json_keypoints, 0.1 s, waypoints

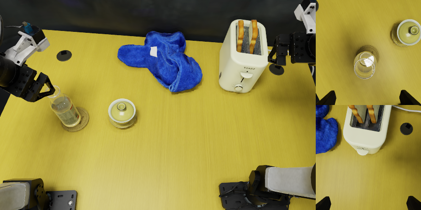R 274 -358 301, 46 1 -89, -3 -100 -3, 95. L 247 267 253, 34 -22 -91, -53 -85 1, 79. Camera -83 3 710, 50 -5 -87, -5 -100 3
{"right": {"points": [219.5, -359.1, 407.6, 276.0, -300.7, 302.3, 272.8, -415.2, 299.4]}, "left": {"points": [206.0, 293.8, 362.8, 220.9, 225.2, 253.5, 273.5, 309.6, 253.0]}}

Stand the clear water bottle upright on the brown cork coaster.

{"done": true}
